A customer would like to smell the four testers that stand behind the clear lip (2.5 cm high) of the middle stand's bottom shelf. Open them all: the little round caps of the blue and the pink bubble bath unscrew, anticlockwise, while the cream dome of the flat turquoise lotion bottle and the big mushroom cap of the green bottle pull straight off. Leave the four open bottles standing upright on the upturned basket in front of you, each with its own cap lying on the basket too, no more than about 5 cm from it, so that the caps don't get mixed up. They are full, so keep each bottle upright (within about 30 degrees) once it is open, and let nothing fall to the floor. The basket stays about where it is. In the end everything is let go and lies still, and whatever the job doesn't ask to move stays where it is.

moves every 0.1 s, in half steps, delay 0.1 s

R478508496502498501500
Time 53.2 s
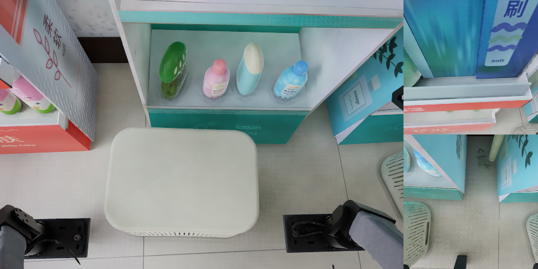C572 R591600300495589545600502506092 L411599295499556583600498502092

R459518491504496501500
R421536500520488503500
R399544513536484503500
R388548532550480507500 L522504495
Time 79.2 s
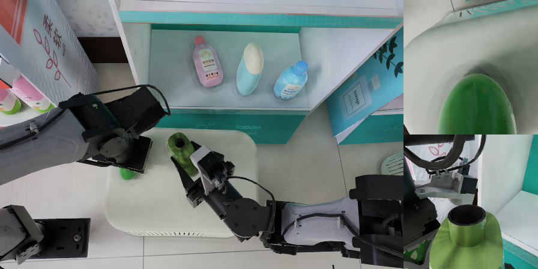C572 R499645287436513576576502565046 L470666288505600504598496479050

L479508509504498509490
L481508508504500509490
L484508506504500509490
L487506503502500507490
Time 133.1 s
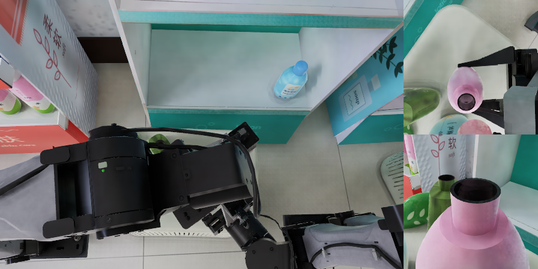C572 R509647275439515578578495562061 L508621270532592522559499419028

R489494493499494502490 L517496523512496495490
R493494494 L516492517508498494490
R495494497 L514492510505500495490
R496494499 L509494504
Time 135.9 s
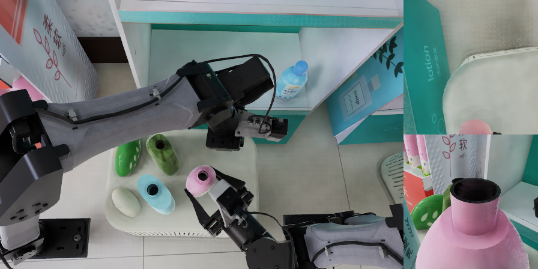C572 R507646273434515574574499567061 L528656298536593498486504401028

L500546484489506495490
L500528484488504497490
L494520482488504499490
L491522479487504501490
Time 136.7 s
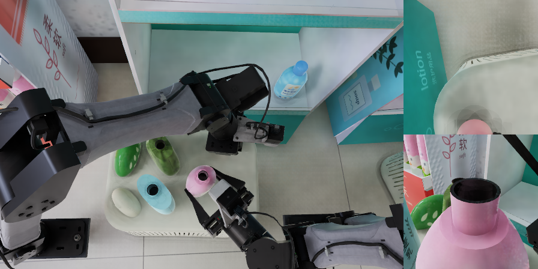C572 R507646273434515574574499567061 L529664297538592496483503402029

L496508493494500500522
L499502498
hold
hold
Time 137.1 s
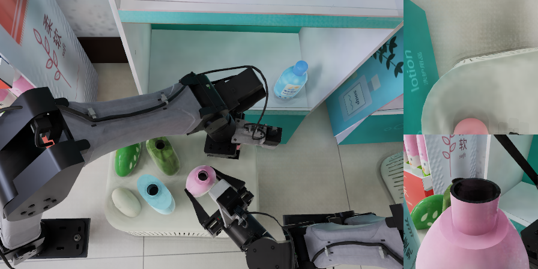C572 R507646273434515574574499567061 L528665296539592493482499402052

L498472501
L498444501
L495414505
L495386511
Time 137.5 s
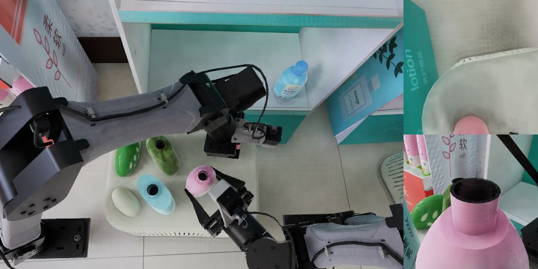C572 R507646273434515574574499567061 L528664296538592492482499402052

L472380505504508499500
L446384494504516499500
L406372471506530500500
L385352457510542494500
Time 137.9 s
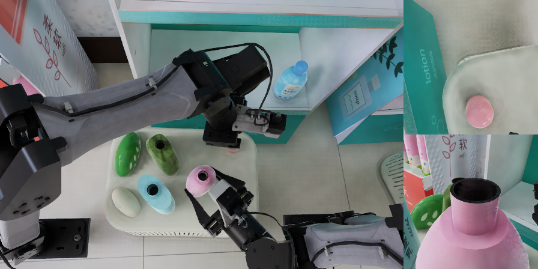C572 R507646273434515574574498567061 L526653299538592492479500402052

L368344434512552493500
L359354415512558495500
R506500524 L370386383509562496500
R511500546500504500490 L382414361507562498500
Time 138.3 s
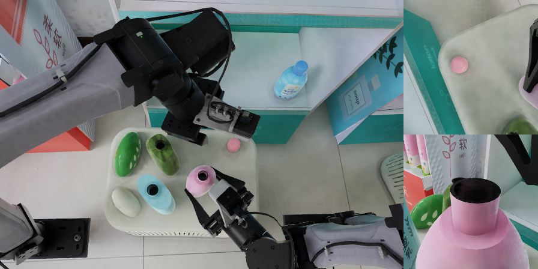C572 R507646274434516574574498567061 L510630293542590491459510409052

R517500575500518500490 L405450334504558499500
R521502584500528500490 L432468319505554495500
R518504579500530500490 L457486327503546495500
R512502573500528500490 L471492354504536493500
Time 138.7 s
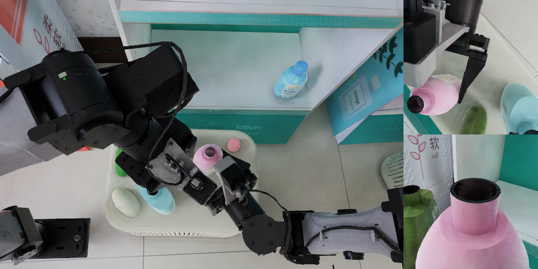C572 R510647284444516581582498557061 L498623274541590484438514423052

R499502549500518506490 L495504408503518495500
R496512530502510507490 L519514445503506495500
R494518513502504507490 L524506481506496493500
R494512509501502511490 L517498498506494493500
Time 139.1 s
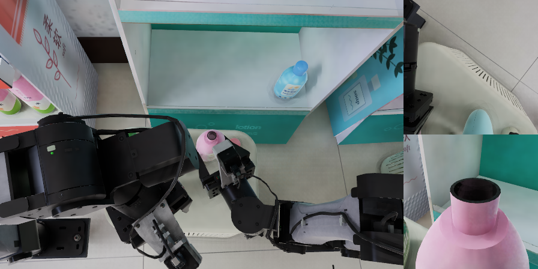C572 R512652293455519587588494547061 L496626253537589475424514437052

R494496507503502513490 L509494506507492496500
R497500505502500509490 L502496507506494500500
R497500505 L499496504506494500500
R499500504 L499496504506494500500
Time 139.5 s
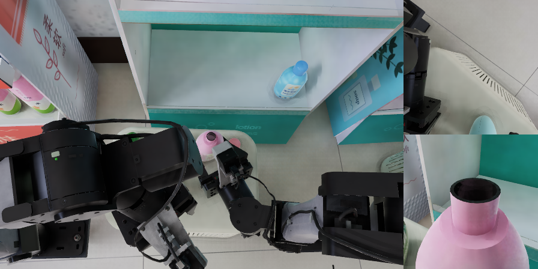C572 R512653294455516588589498546061 L498626252540589476425516436052

L499496504504496499500
L497496503
L498496501
L498494501
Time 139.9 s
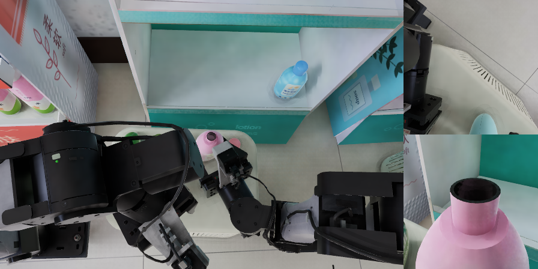C572 R512653294455516588589498546061 L498626253539589478426517435052

L498494499
L498494499
L499494498
L499496498
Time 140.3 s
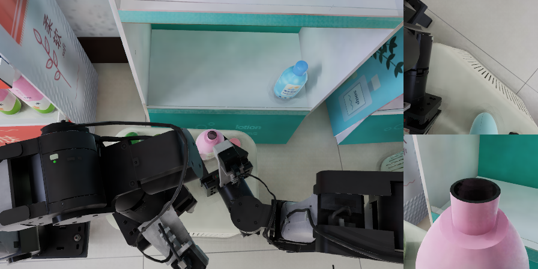C572 R512653295456516588589498545061 L498626253540589479426517435052

hold
hold
hold
R500500500499500502524
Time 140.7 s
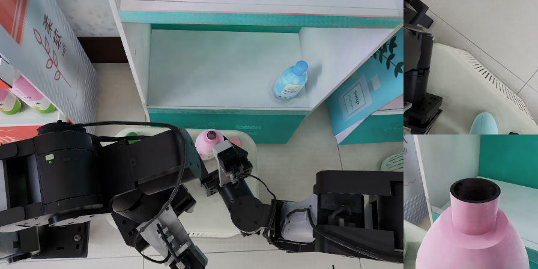C572 R512653294456516588589498545060 L498625253540589479426518435052

R500500500500500500524
R500500500500500500522
R502506501
R502508501
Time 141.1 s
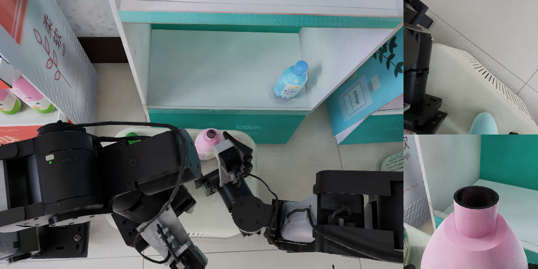C572 R511652294455514588589500546083 L498625253540589479426518435052

R502508501
R502508499
R511502480499496496500
R520496462499492496500
R531480446499488496500
R535462437498486499500
